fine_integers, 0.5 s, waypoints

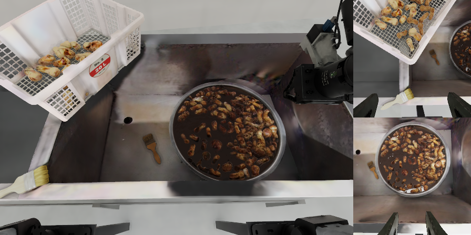R 293 -278 214, 37 2 -93, -1 -100 -3, 36. L 272 347 308, 48 -1 -88, 0 -100 1, 92. Camera 56 -4 552, 47 -2 -88, -2 -100 1
29256,-27849,21434,-30620,276,-5917,3618,27234,34688,30806,30395,-21,7709,9220

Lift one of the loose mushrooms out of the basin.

31808,-17477,4462,-30936,2990,-3186,3636,27234,34688,30807,30395,-21,7710,9220
